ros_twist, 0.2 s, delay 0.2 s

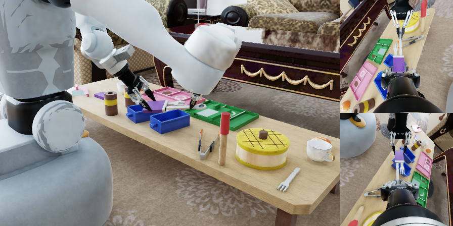R 446 -216 323, 20 45 -87, 84 38 39, 13. L 401 -64 301, 52 -33 -79, -84 -39 -39, 52. Camera -434 -880 733, 70 61 -37, 66 -75 1

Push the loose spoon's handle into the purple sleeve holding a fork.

right_twist: {linear: {x: -0.010, y: 0.023, z: -0.005}, angular: {x: 0.00, y: 0.00, z: 0.00}}
right_gripper: {position: 0.000}
left_twist: {linear: {x: 0.000, y: 0.000, z: 0.000}, angular: {x: 0.00, y: 0.00, z: 0.00}}
left_gripper: {position: 0.011}
